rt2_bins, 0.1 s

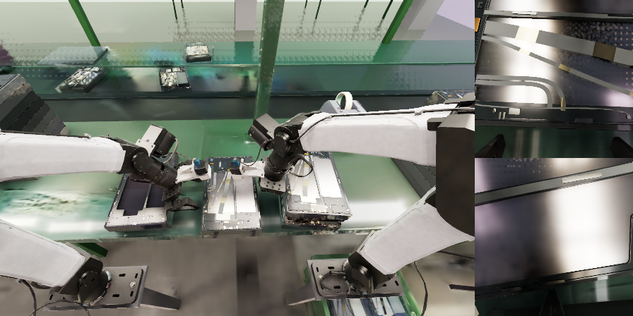R 227 -108 53, 3 18 -98, 99 -17 0, 0. L 226 92 42, 0 -61 -79, -100 -2 2, 94. Camera -71 -17 557, 64 -3 -77, -3 -100 1

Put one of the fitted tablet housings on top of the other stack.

0 128 128 128 128 128 128 255 128 128 127 128 128 128 1
